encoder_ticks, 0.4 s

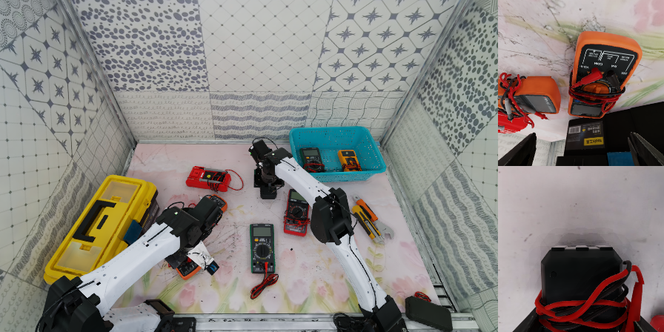R joints 33 151 142 -65 12 31, 501 -30 32, 33 -3 -94, -1 -100 3, 63. L joints -35 72 55 -68 -24 97, 213 245 123, 28 28 -92, -76 65 -3, 92. Camera -104 56 889, 63 -1 -78, -1 -100 1
2424,3767,3669,1307,2189,2396,63,1649,2864,2675,1275,1770,3153,92

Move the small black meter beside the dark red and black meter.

2417,3775,3650,1340,2172,2382,93,1733,3038,2824,1227,1890,2970,93
